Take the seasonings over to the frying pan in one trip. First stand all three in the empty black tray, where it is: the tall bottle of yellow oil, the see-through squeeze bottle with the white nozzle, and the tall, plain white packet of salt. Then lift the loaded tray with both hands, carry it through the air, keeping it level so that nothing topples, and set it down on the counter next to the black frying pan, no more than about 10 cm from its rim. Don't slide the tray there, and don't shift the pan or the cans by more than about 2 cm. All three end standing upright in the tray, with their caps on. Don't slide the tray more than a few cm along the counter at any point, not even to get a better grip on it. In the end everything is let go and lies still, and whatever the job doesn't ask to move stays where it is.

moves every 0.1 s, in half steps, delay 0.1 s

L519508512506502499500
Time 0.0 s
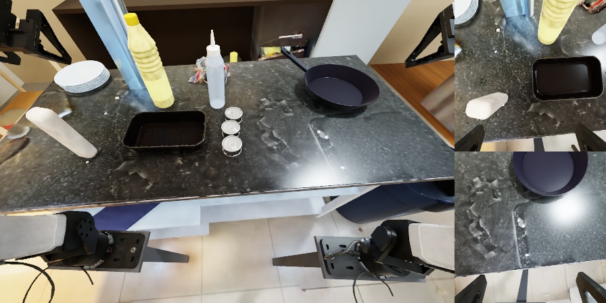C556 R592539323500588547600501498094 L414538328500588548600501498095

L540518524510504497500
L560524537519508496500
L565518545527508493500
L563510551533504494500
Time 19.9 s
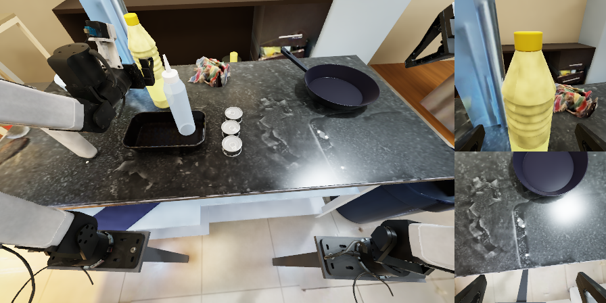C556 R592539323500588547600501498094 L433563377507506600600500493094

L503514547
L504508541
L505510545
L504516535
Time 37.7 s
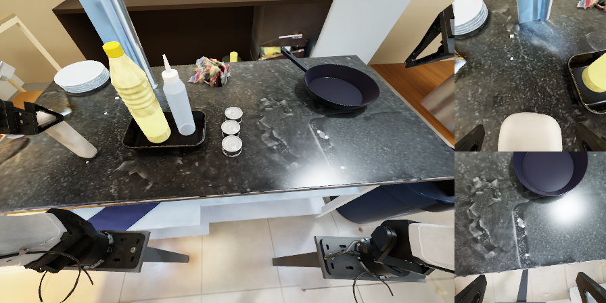C556 R592539323500588547600501498094 L385572326511571570599500484094

L496510500
L496506500
hold
hold
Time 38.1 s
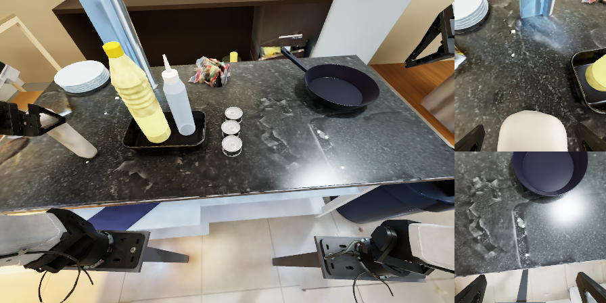C556 R592539323500588547600501498094 L384574326510572569599500486094

hold
hold
L502500500502500500460
L502500500502500498460
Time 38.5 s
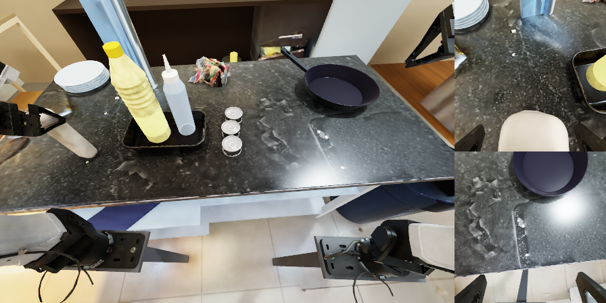C556 R592539323500588547600501498094 L384574326510572569599500486076

L502498500500500500460
L500494500502502500460
L500494500502502500460
L500494500502502500460
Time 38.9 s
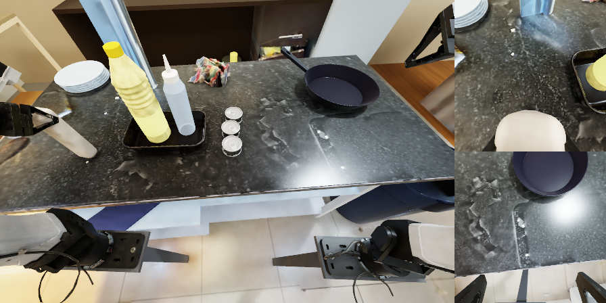C556 R592539323500588547600501498094 L385574326510572568599500486047

L502494502502502500460
L502494502502502500460
L502474502
L500452500
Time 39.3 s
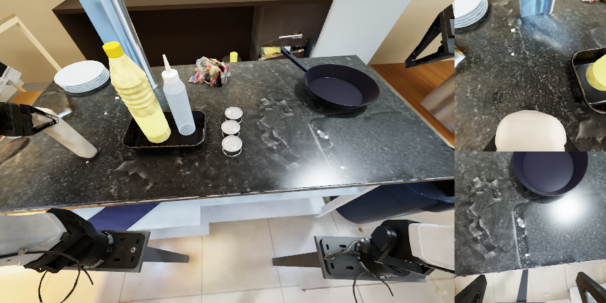C556 R592539323500588547600501498094 L385574326510572568599499486047

L500420502
L495390508506502505490
L495384511509502507490
L497398508508502505490
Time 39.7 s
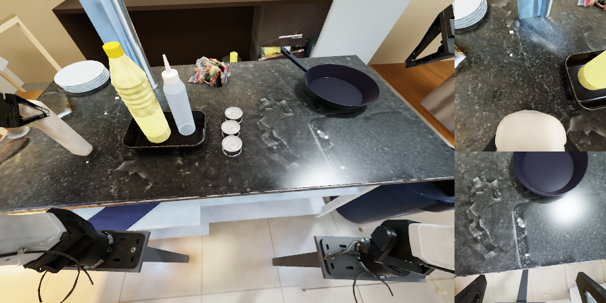C556 R592539323500588547600501498094 L385565325511574567599497486047

L502438504
L504466502
L502478504
L499478506508502505490
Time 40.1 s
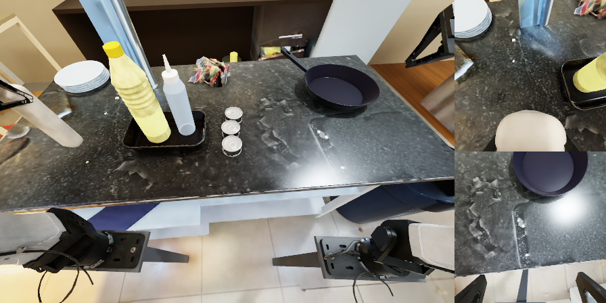C556 R592539323500588547600501498094 L385558325512574566599496486047

L495472510509502507490
L493472511511502509490
L493472511511502509490
L495476510509502507490
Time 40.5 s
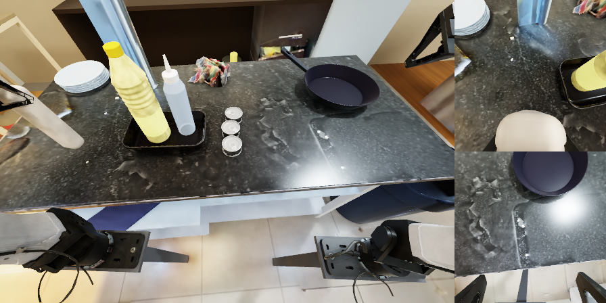C556 R592539323500588547600501498094 L385558325512574566599496486047

L497480508507502507490
L499484506508502505490
L500490504
L502492502
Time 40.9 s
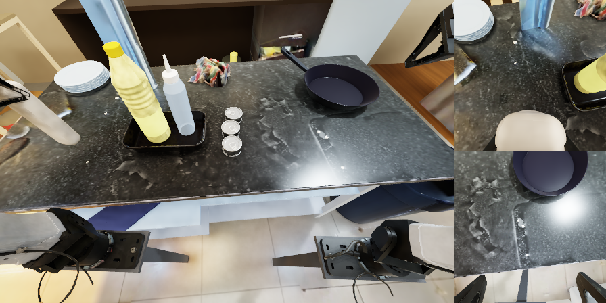C556 R592539323500588547600501498094 L384556326510573568599500486047

L504496500
L504498500
hold
hold
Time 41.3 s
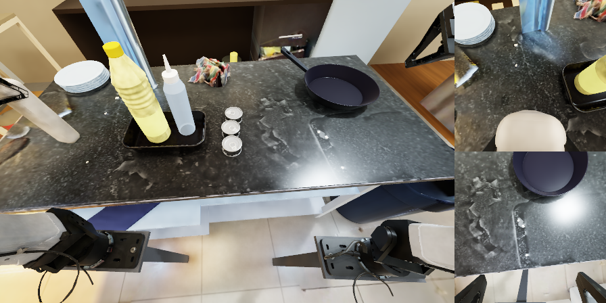C556 R592539323500588547600501498094 L384555326510572569599500485047

hold
hold
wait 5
L524502501
L548502503
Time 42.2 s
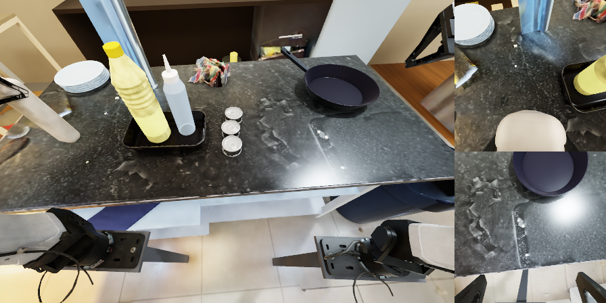C556 R592539323500588547600501498094 L385555326510572569599500485047

L574500500498496498490
L585500497496492498490
L575504494494486497490
L563506493492480499490
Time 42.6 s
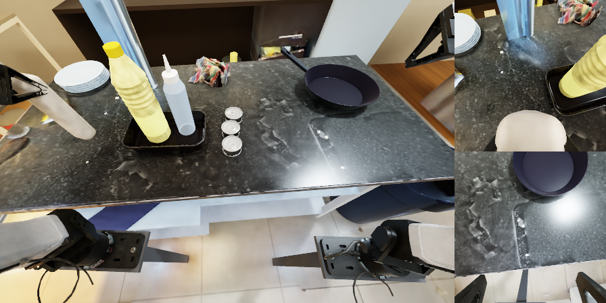C556 R592539323500588547600501498094 L399553327514570570598500480047

L557508494492476499490
L557508496492474501490
L526508499494474501490
L522504500496472504490
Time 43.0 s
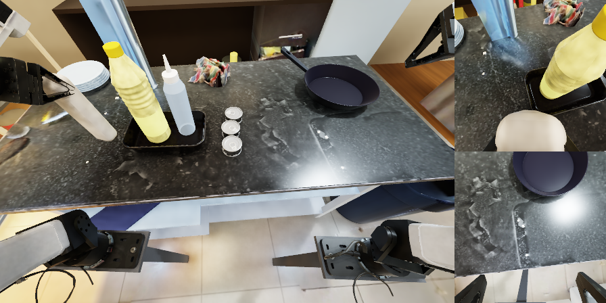C556 R592539323500588547600501498094 L415552325516571569598499479047

L524504503495470506490
L544502501495472508490
L526500503499472506490
L517500506499466506490
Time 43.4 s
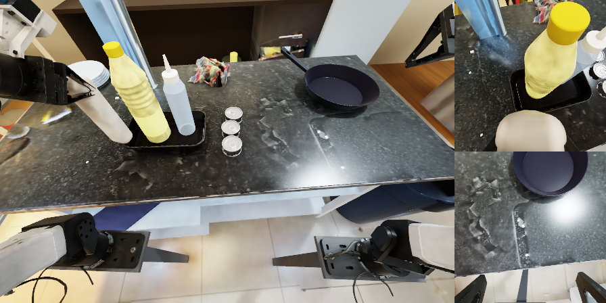C556 R592539323500588547600501498094 L427551323516572568598498479047

L519500508499462508490
L537498510501464510490
L519496512503466506490
L512494521503462506490
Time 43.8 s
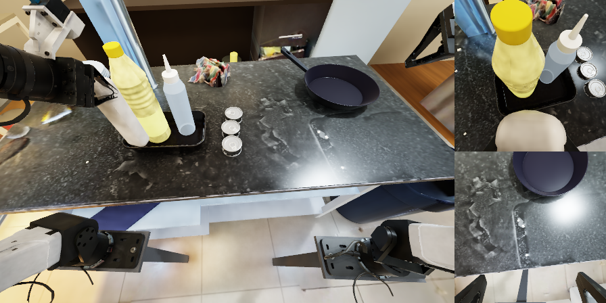C556 R592539323500588547600501498094 L440552321516574566598497480047

L513488530507458511490
L537484532509462511490
L523478531511466507490
L514480542513462507490
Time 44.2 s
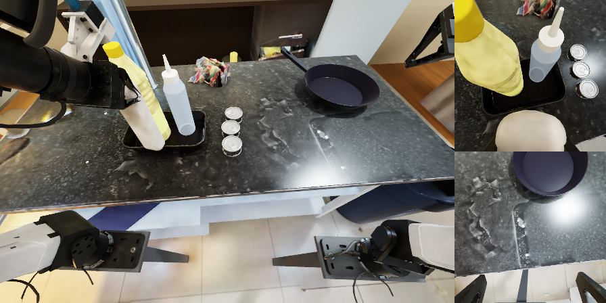C556 R592539323500588547600501498094 L450553321513576563599497484047

L514484554515462510490
L531490564517464512490
L522488553517470510490
L511496562519470508490
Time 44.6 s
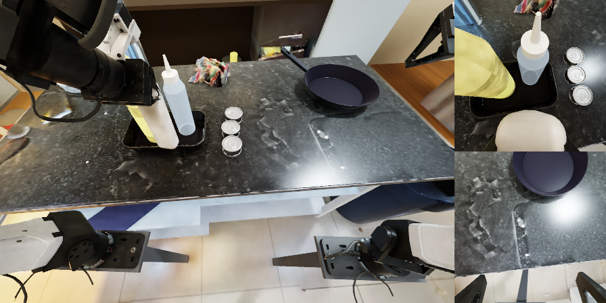C556 R592539323500588547600501498094 L459556324508578562599498490047

L507504569521472506490
L510512577523472509490
L505526569521476508490
L494534556521478510490
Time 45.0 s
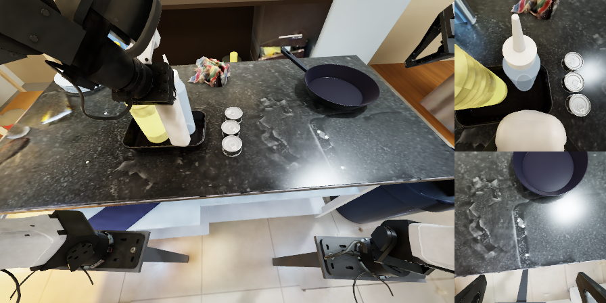C556 R592539323500588547600501498094 L465561331506578563600497494047

L484524540519480510490
L476524532517480512490
L475528527515482514490
L473524523513482513490
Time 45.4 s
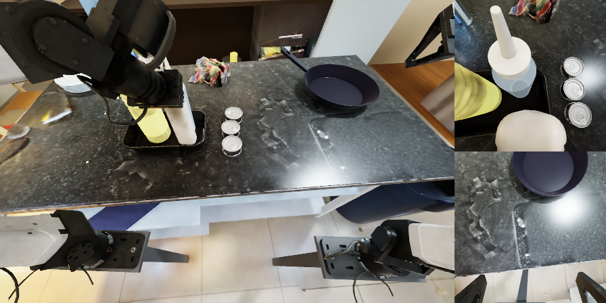C556 R592539323500588547600501498094 L466565333506576565600496495047

L472524521513482513490
L474522521513482513490
L474526521513482513490
L472518519511482513490
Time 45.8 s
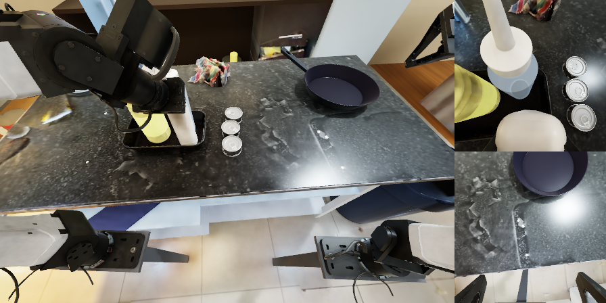C556 R592539323500588547600501498094 L466569334506575566600496496047

L472516519511484513490
L472516517511484513490
L472522517510484515490
L472522517510484515490
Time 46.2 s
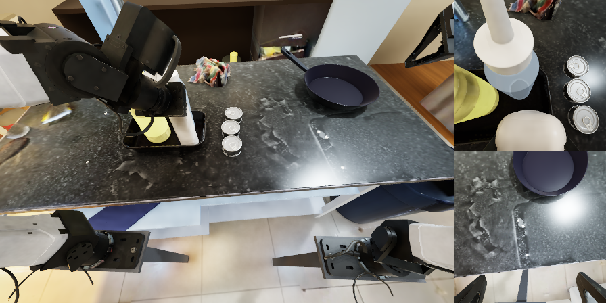C556 R592539323500588547600501498094 L467571334506575566600495496047

L472520517508484515490
L472514515508484515490
L472510515508484515490
L470508515508484515490
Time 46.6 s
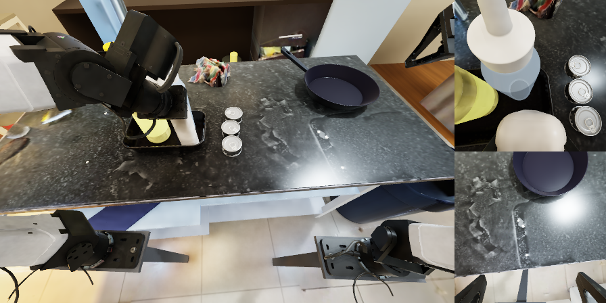C556 R592539323500588547600501498094 L467573334506575566600496496047

L470508515508484515490
L470508515508484515490
L472506513509484513490
L473504511509486513490
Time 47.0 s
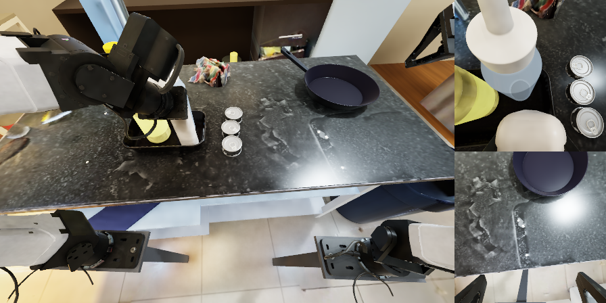C556 R592539323500588547600501498094 L466573335505574567600496497047

L475504507507488513490
L477502506505490513490
L480502502501494510490
L484502500499496508490
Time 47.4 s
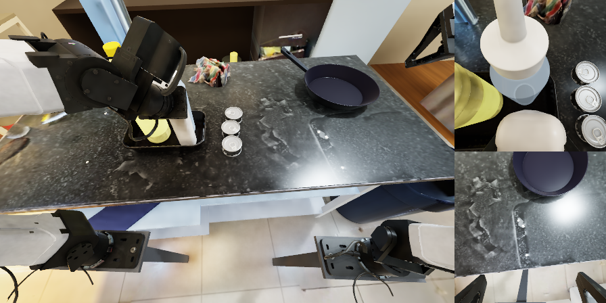C556 R592539323500588547600501498094 L465573336499572570600499502047

L490502497
L494502495
L496502496
L496502496
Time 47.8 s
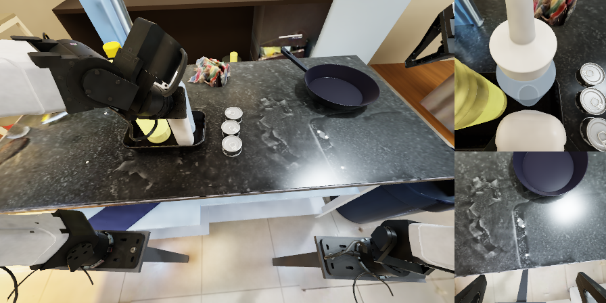C556 R592539323500588547600501498094 L464574336497571570600501503047

L498502496
L498502496
L498502496
L498502496
L500502496
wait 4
R500500500500500500460 L498502498500500500525
R500500500500500500460 L500502498500502500525
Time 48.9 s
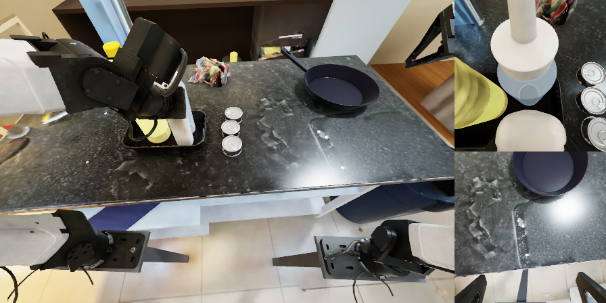C556 R592539323500588547600501498085 L463574336497572570600502503048

R500500500500500500460 L500502498500502500522
R500500500500500500476 L504498502
R500500500500500500485 L506496503
L506496503
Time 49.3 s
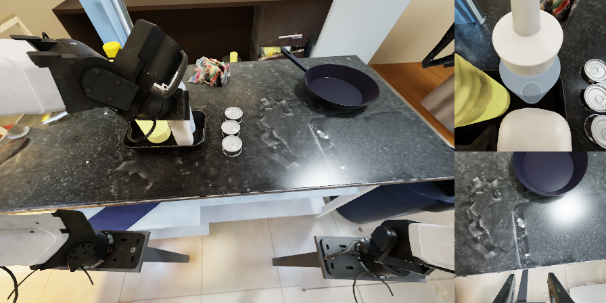C556 R592539323500588547600501498034 L463574335495573569600504503070

L508496503
L506498503
L504500502
R475508505 L504488486
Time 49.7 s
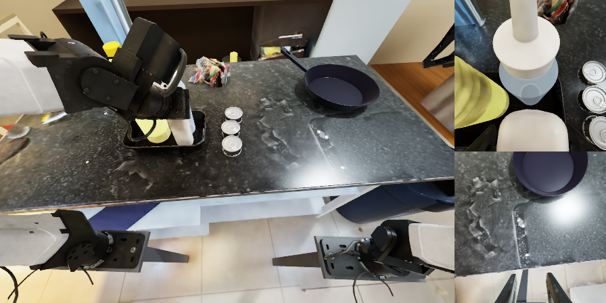C556 R592539323500588547600501498032 L463573336496572570600502503070

R451514511 L503472472
R428526516 L497456455494500497500
R424528518 L492442447492498495500
R430528519504510498500 L486434442490496495500
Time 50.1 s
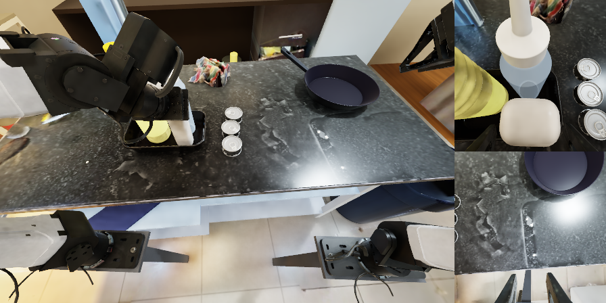C556 R581543324497590544600502503032 L464568331499572570600501501070

R458516516506512499500 L487454454490496497500
R460516518508514499500 L471472451484496498500
R454520519508512499500 L456482445480498498500
R433528521508510499500 L447476434477500493500
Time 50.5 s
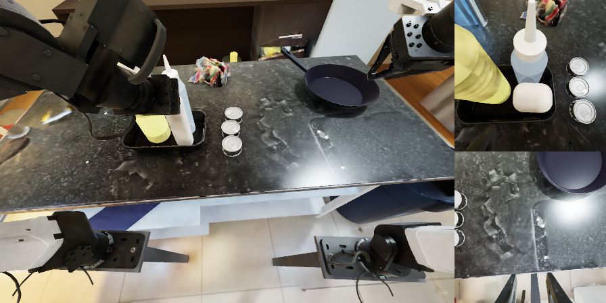C556 R573547326498590544600502502032 L462562325501573568600498501070

R448520518508508499500 L456472445483500492500
R451522523506512499500 L446490462481500492500
R449528527506512499500 L434516475477502493500
R433540527504510498500 L422532479473504493500
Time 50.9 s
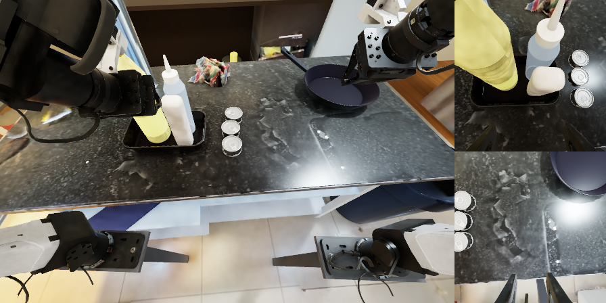C556 R562551327498589546600502502032 L453557319504577564600493503070

R447536522502508498500 L446534478476510495500
R449532525504510498500 L457540485475516493500
R445532526506512499500 L458544497475518491500
R429540526504508498500 L443552508473516487500
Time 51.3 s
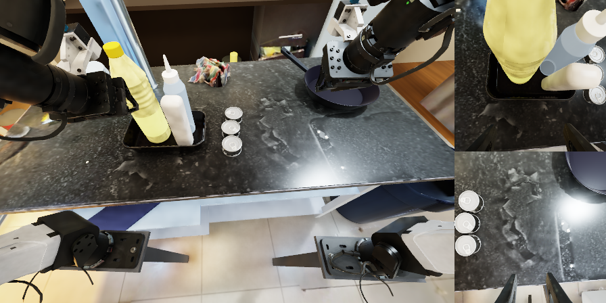C556 R552556330498589545600502502032 L440560318505582557599489506070

R445536522502508498500 L465542504477518489500
R449534525502510500500 L475542511479522488500
R445532524502508504500 L474540519481522486500
R429538524499506506500 L455546525480516484500
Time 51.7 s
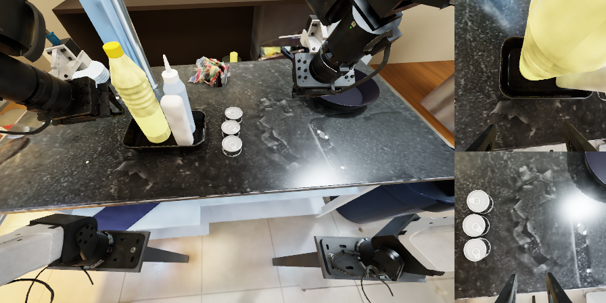C556 R540563332498590544600502501032 L429567321509588547599486507070

R441530522499504506500 L469536523485514486500
R437524523501504508500 L476530532490516485500
R431518527501504512500 L473526541492516485500
R415522527500502516500 L462534552490512483500
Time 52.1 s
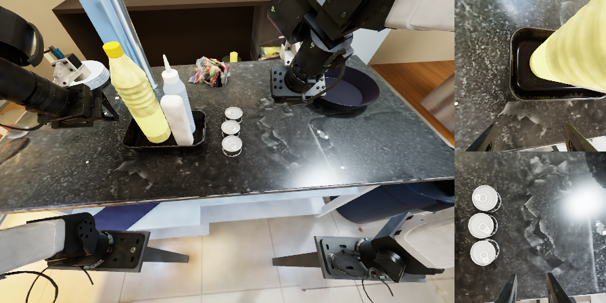C556 R531569334496591541600504500032 L421575324515592537598481506070

R429522522498500514500 L471522547493510487500
R430526519496500514500 L481524548497510488500
R423524520496500516500 L484526553499510490500
R409528524494498517500 L477538562497508488500
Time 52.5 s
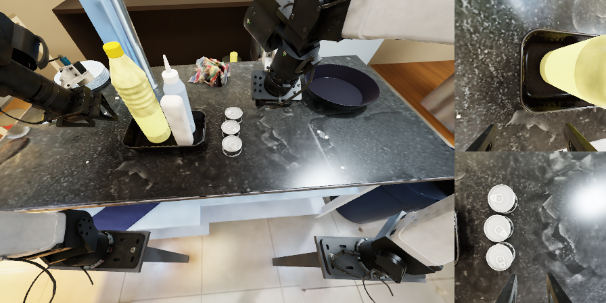C556 R522574336492592539600508501032 L416581330519593532597478505070

R426524518495498513500 L482534552497506490500
R426526518495498513500 L493528546501504492500
R424528516494500515500 L501520542503504492500
R411532521494498517500 L503524545505502492500
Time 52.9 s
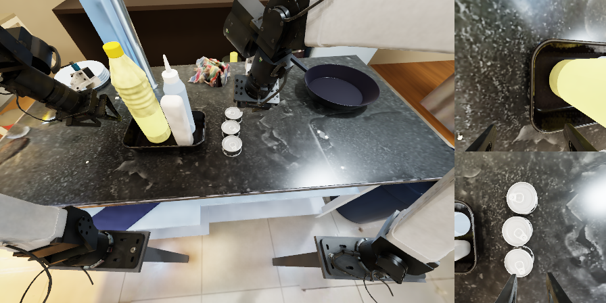C556 R510579339485593535599515502032 L412588337522593529597476504070

R426530514495498513500 L506522537503502492500
R426530514495498511500 L507512525501502494500
R428526514495500511500 L508502515501500494500
R426526518497500512500 L511500511499500492500
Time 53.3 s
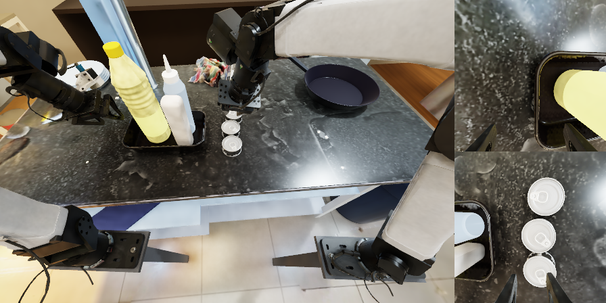C556 R500584341479593531598521502032 L411590341522593530597476504070

R434528513497500510500 L511502509499500492500
R451522509497500508500 L511502507499502492500
R459518508497500506500 L510502505499500494500
R463514508 L508498503
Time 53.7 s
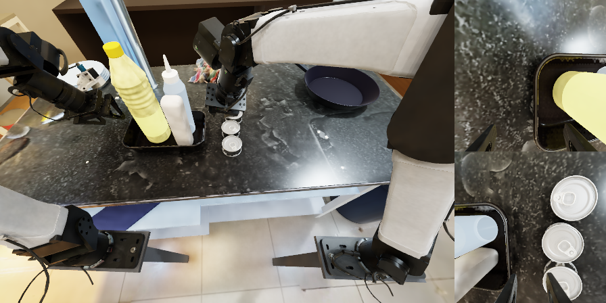C556 R492588343476593529597524502032 L412591342523592530597475503070

R465514508 L504498500
R467516504
R472516503
R473516505
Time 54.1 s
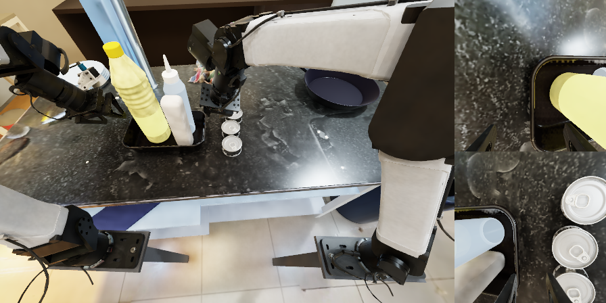C556 R488590344475592529597526502032 L412590342524592531596473503070

R475516505500500502500
R475516505
R480514502
R482510502
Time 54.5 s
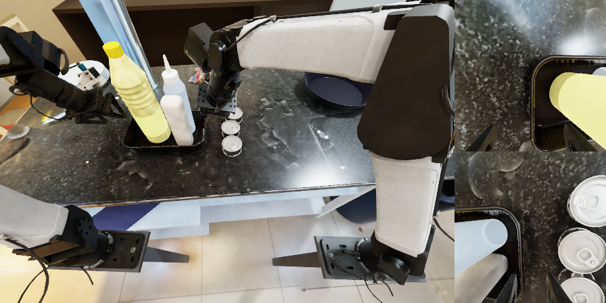C556 R487591345475592529597526502032 L412591342525592531596473503070

R486506500
R488506501
R488506501
R490508501
R490506501
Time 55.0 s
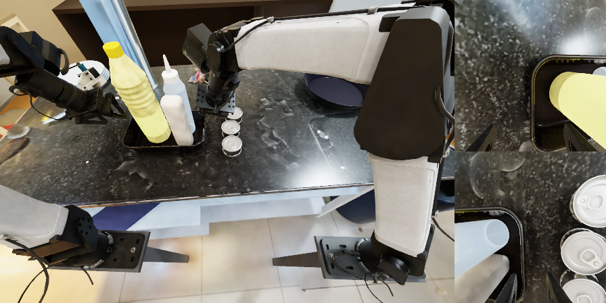C556 R485591345474592529596526502032 L413591342525592530596473503070

R494506501
hold
hold
hold
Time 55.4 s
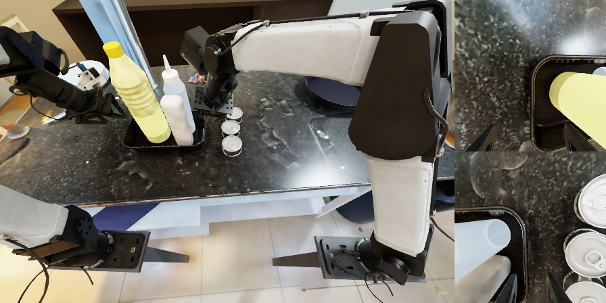C556 R485592345474592528596526502032 L413591342525592530596473503070

hold
R490508499 L506512503498500500466
R480518498 L511524507498502500466
R480524498 L513528505500500500482
R486526496 L511528505
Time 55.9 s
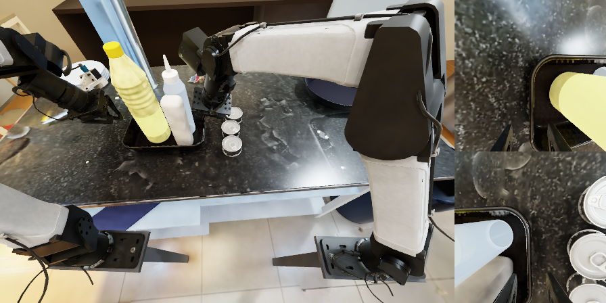C556 R482594344473592528596527503032 L414593342525592529596473503037

R496522500 L508526501
R500520504 L504524502
R502526502 L504524502
R502536498 L506526503
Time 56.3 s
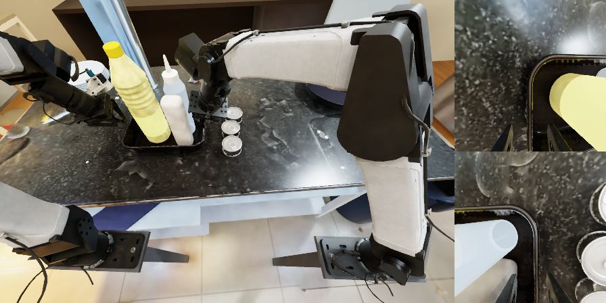C556 R480595345472591529596528503032 L415596342525592530596472503037

R502548496 L508536503
R501554494 L510542503
R501554494 L510542501
R505542494 L506528503
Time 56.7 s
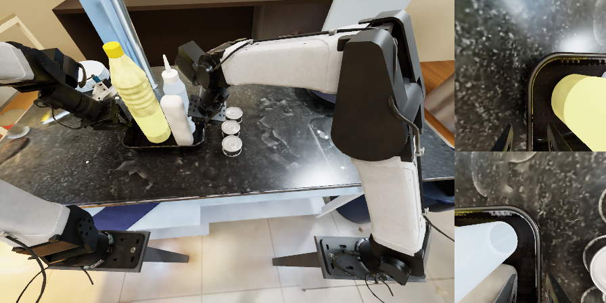C556 R479600345472592529596528503032 L417601342526592529596472503037

R504534496 L502522504
R506530497 L501520506
R504532496 L502524502
R507538495 L504526500
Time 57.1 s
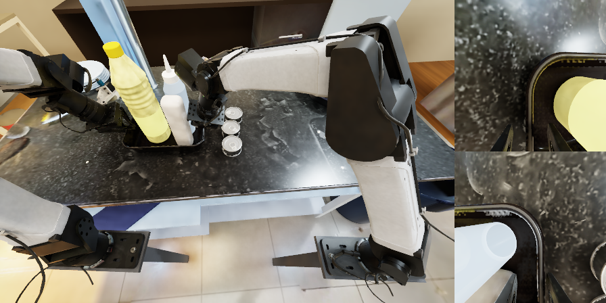C556 R478602345472591529596529503032 L417603343526592530596472503037

R507540495499500494500 L504526500
R509540495499500494500 L504526500
R511532495499500494500 L502520498
R511526493 L500514498
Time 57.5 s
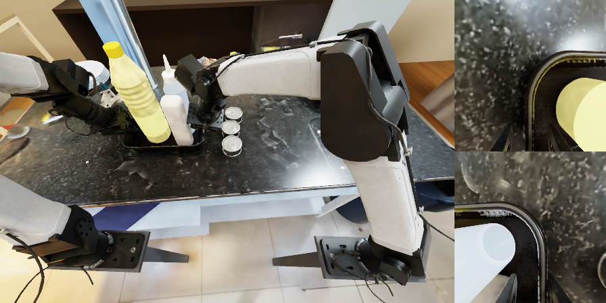C556 R477605345472591529596529503032 L418606343526592530596472503037

R511520493 L500510500
R511518493 L500508500
R511518493499500494500 L500508498
R513518493499500494500 L500508496
